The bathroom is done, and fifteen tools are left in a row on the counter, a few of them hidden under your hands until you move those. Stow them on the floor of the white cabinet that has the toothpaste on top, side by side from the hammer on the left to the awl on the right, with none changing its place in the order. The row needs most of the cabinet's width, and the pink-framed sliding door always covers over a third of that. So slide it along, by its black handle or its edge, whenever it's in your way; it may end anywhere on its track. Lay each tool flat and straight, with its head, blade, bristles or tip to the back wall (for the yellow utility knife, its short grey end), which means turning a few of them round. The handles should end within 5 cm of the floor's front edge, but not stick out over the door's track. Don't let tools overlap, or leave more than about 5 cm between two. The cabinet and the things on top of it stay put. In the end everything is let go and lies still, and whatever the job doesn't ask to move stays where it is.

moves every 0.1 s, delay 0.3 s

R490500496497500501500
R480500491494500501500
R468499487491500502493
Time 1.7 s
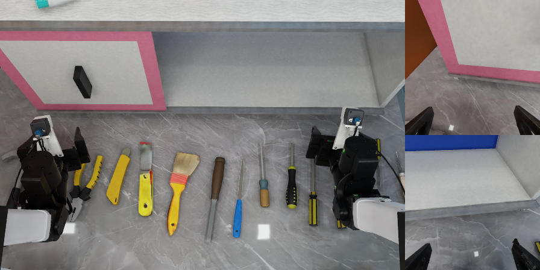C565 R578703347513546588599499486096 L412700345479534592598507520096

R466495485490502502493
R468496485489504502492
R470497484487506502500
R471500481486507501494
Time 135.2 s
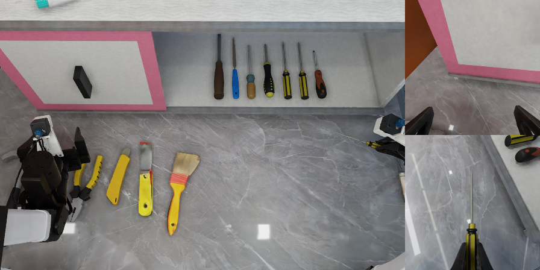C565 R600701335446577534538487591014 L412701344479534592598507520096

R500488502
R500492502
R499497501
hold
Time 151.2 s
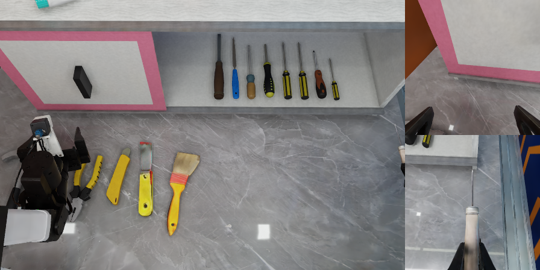C565 R611698323497575566600501504018 L412701344479534592598507520096

R493495543503505498490
R493494544503505498490
R492495544503505498490
R492495544503505498490
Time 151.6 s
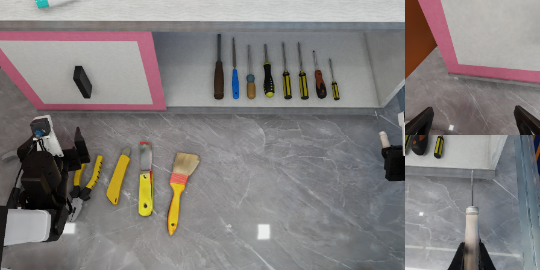C565 R603699333495576565600502505018 L412701344479534592598507520096

R491496543503505499490
R492496544503505499490
R492496545503505499490
R493496546503505499490
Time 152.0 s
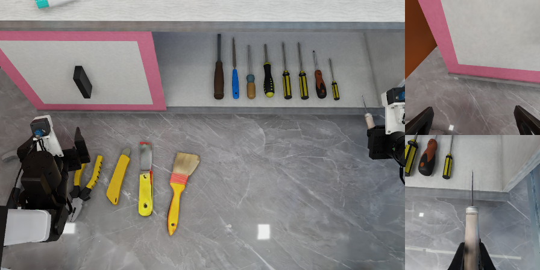C565 R597699345496576564600502505018 L412701344479534592598507520096

R494496546503505499490
R499497546503504499490
R502498545503504499490
R507501542502503499490
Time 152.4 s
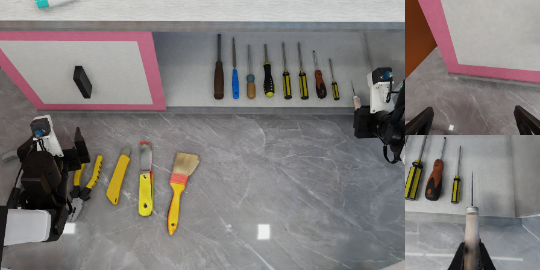C565 R592698357496576564600502504018 L412701344479534592598507520096

R509504538502503499490
R508505525
R507510519
R506513518
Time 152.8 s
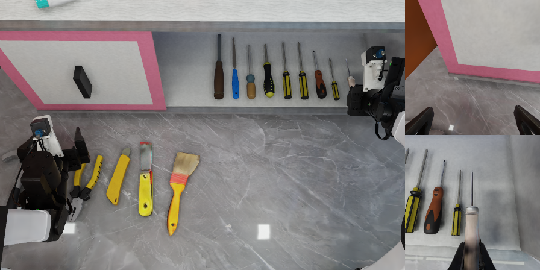C565 R591697370498575566600501502018 L412701344479534592598507520096

R505512518
R505513516
R504511514
R505510515503500498490
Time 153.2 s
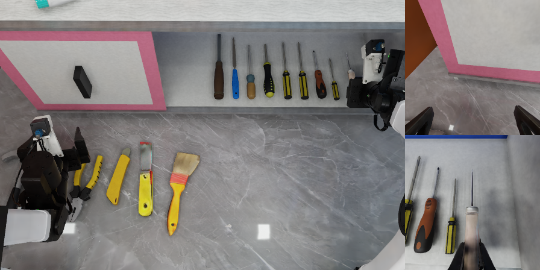C565 R592699374498575566600502501018 L412701344479534592598507520096

R505508516503500498490
R504508515503500498490
R504508514503500498490
R504509513503500498490
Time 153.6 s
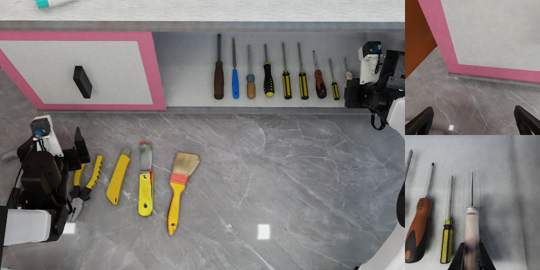C565 R593703376498577564600502501018 L412701344479534592598507520096

R504508512503500498490
R504506511503501498490
R504503510503500498490
R504503510503500498490
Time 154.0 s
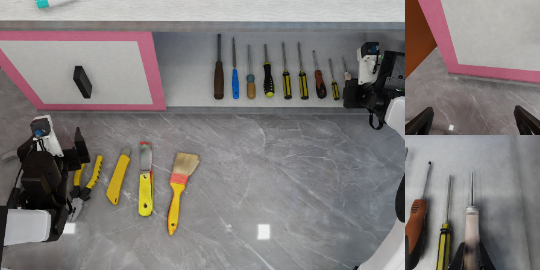C565 R593705377498577564600502501018 L412701344479534592598507520096

R504504509
R504503509
R503503507
R503500505
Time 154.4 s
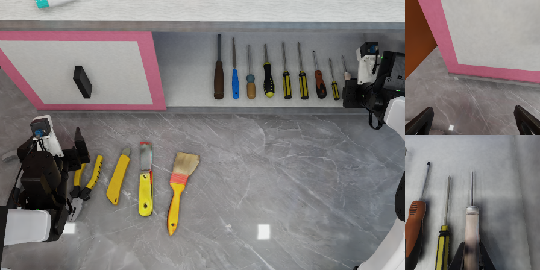C565 R593706377499576565600501501018 L412701344479534592598507520096

R502500503
R501500502
hold
hold
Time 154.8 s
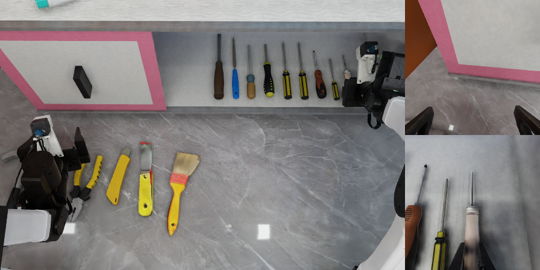C565 R593706379499575566600501500018 L412701344479534592598507520096

hold
hold
R500500499500500500514 L505491502501504499484
R500500499500501500514 L510482504503508499483
R500500499500500501512 L516471506504513498469
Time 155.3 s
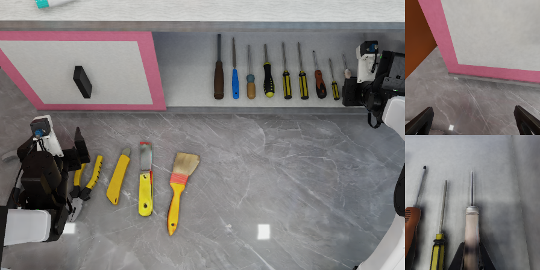C565 R594706380500575567600500501018 L412701344479534592598507520096

L520464509506517497478
L524463510505519497468
L526466509504520498479
R500490500502500500500 L527470508503522498466
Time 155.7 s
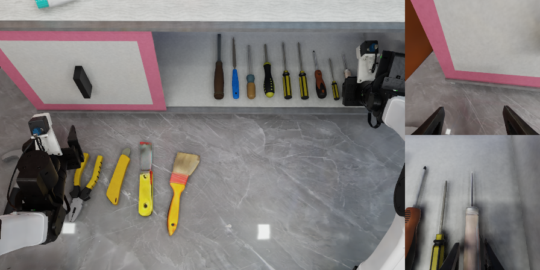C565 R594706380500574567600500501030 L415693346487530595599504512059

R500479500504500500500 L526471508503522498477
R500464500508500499500 L523475511502521498472
R500449499511500498500 L522477514503519499484
R499452499511500498500 L517484511502514499500
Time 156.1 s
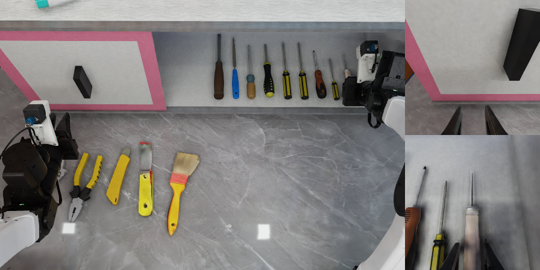C565 R594706380500574567600500501030 L421682349505524597600500495016

R499461483508500499500 L513489513501510500500
R499476468504500499500 L510494516499506500500
R498489468 L507496514499504501500
R498489467 L506495515
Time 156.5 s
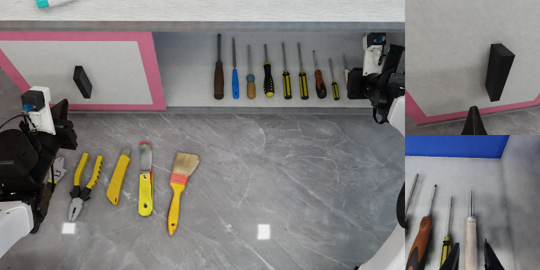C565 R594694381501567574600498500030 L426676353518520596598498482000

R499491464 L505497516
R497495454499500501510 L505498518
R496494454498500501510 L505498518
R494493456497500501516 L504498511
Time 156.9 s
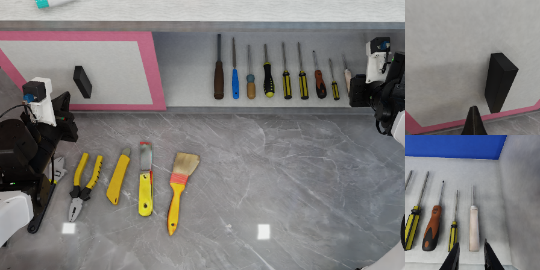C565 R592692372501567574600498500030 L426675356519520596598498481000

R493498453494499501511 L504498507
R492504450492500502515 L503498504
R492506448491500502510 L503498503
R491508447490500502514 L503498503
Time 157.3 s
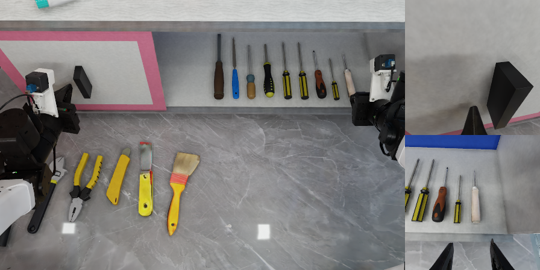C565 R591690360502568573600497500047 L426675361520521596598498480000

R491508447490500502509 L503498503
R492509448490500502513 L503499503
R492511448490500502509 L502500502
R492511451490500502512
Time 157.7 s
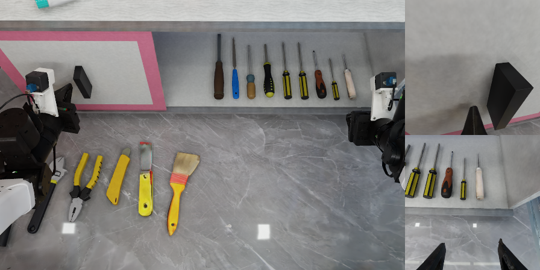C565 R589689347502572570600498500065 L426675361520521596598498480000

R492512453490500501507
R495511465492500501500
R495512468492500501506
R496512470492501501506
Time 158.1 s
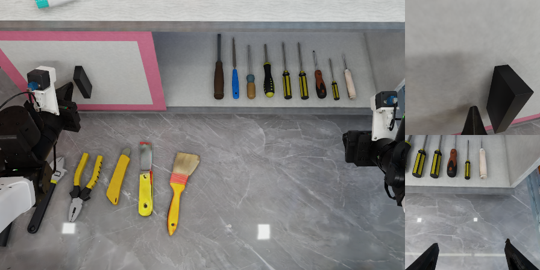C565 R587689334501575566600499500081 L427675362521521596598499479000

R497511472493501501500
R497509473494501501505
R498509475494501501505
R498510476494501501500
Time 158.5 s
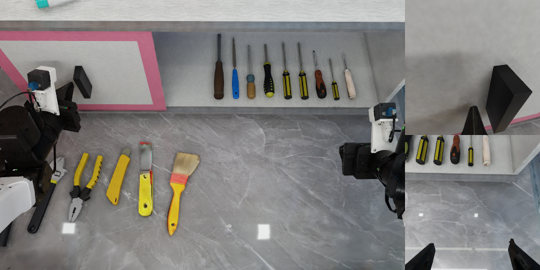C565 R585690328500578563600499500088 L427675362521521595598499479000

R498510478494501501500
R498510479494500500500
R498510479494500500500
R498509479495501500500
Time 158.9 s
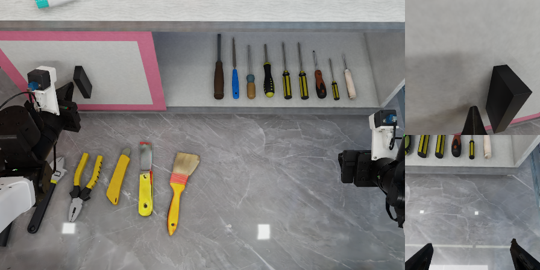C565 R584690324500579562600500500092 L427675362521521595598499479000

R499509481495501500500
R500509484495501500500
R500509487496501501500
R500509488496501501500
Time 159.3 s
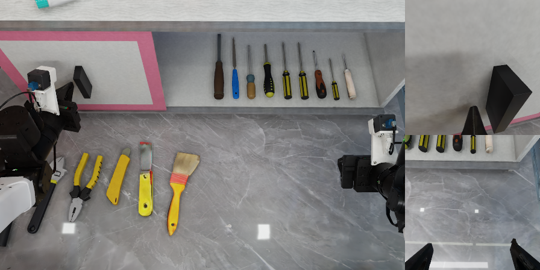C565 R584690321500580560600500500092 L427675362521521595598499479000

R500509489496501500500
R500508489496500500500
R500507490497500500500
R500504494
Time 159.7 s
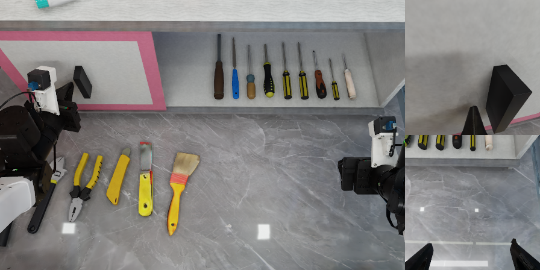C565 R584690320500580560600500500092 L427675362521521595598499479000

R500502497
hold
hold
hold
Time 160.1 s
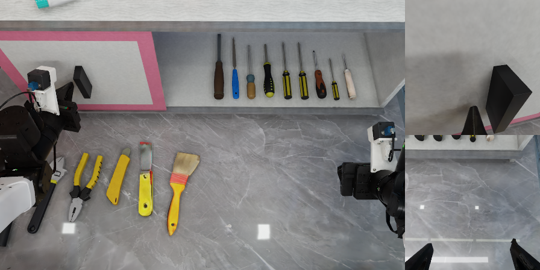C565 R584692317500582557600500499092 L427675362521521595598499479000

L507499499
L514499499500501500500
L520499499
L520499499500500500500
L521499499500500499500
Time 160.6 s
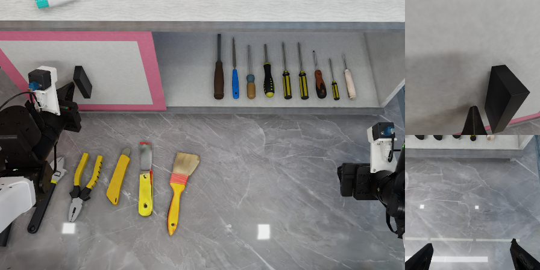C565 R584692317500582557600500500092 L429675361522521595597499477000

L527498499500502499500
L533498499500504499500
L536498499500504499500
L540498499500504499500
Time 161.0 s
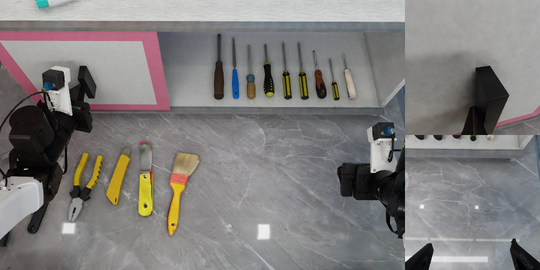C565 R584692317500582557600500500092 L435675361523521595597500477000

L542498499500504498500
L544498499500504498500
L544498499501504498500
L545498499501504498500
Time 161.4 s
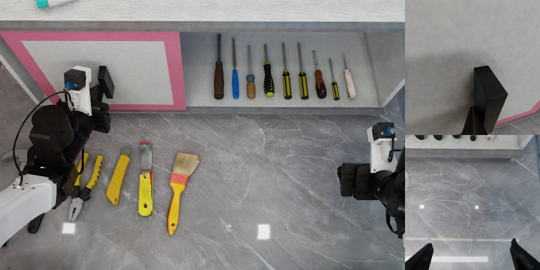C565 R584692317500582557600500500092 L447675361527522594596501472000

L544498499501504498500
L544498499500504498500
L544498499500504498500
L545498499500503499500
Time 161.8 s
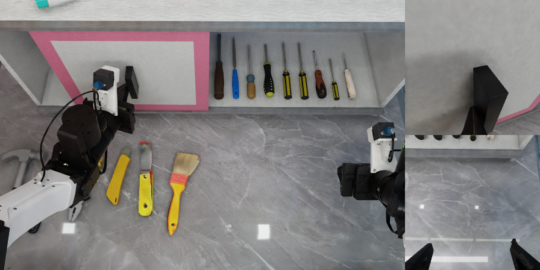C565 R584692317500582557600500500092 L460675361531522593595501468000

L545498499500503499500
L544498499500503499500
L543498499500503498500
L543498499500503498500
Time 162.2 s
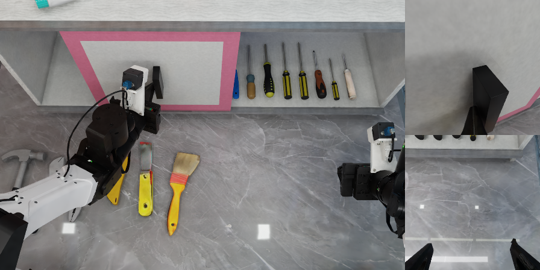C565 R584692317500582557600500500092 L476675361535522591593501464000

L544499499500503498500
L545499499500504498500
L545499498500504498500
L545499498499504499500
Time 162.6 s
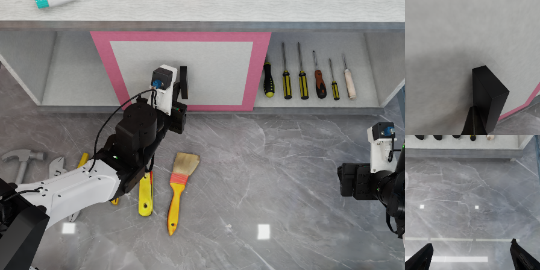C565 R584692317500582557600500500092 L489674361539521590592501460000

L545499498499504499500
L545499498499504499500
L545500497499504499500
L545501497499504499500
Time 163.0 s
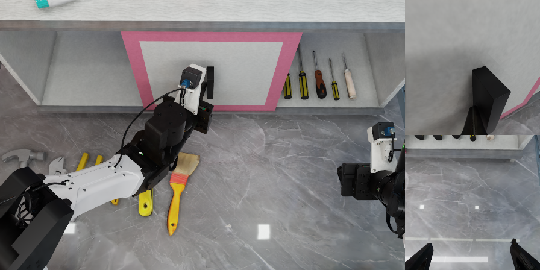C565 R584692317500582557600500500092 L502674361542521588590501457000

L545501497499504499500
L546501497499504499500
L545501497499504499500
L545502496499504499500
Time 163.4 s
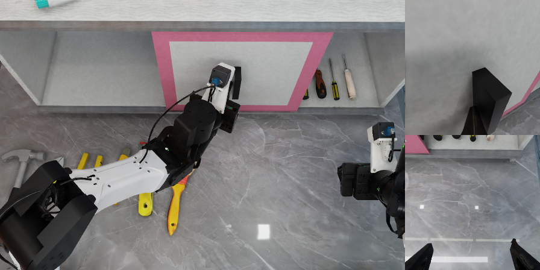C565 R584692317500582557600500500092 L516674361546521586588501453000

L545502496499504499500
L545502496499504499500
L544503496499504499500
L541503496499504499500
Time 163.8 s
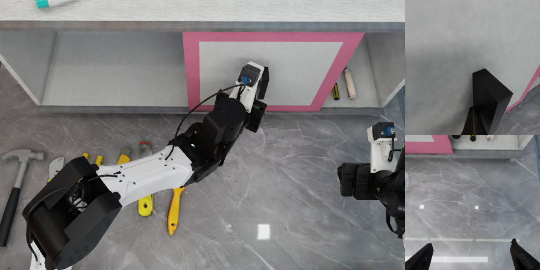C565 R584692317500582557600500500092 L530674361549521585586501450000

L538504496499504499500
L525504496
L523504495
L521505495498502500500
